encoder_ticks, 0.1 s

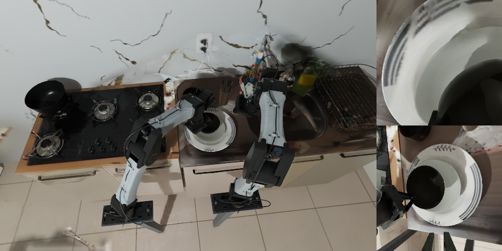R joints -20 87 85 -73 -26 -7, 317 -265 223, 37 34 -86, -7 -92 -39, 12. L joints -45 129 111 -61 1 -81, 336 -114 73, 12 -14 -98, 57 -80 18, 5. Camera -150 -34 902, 53 -3 -85, -10 -99 -3
1823,3035,3013,1220,1749,1963,12,1532,3516,3309,1350,2055,1123,5

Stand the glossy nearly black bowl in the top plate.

1823,3035,3013,1220,1749,1963,11,1535,3521,3288,1391,2065,1131,0
